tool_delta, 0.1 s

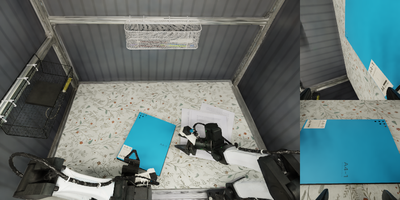R 149 790 370, -83 45 34, 38 1 92, 65. L -76 769 269, 10 33 94, -14 94 -32, 95. Camera 880, 0 78 63, 100 0 0

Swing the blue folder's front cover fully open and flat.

R480497512499502500499 L511532502500506502500
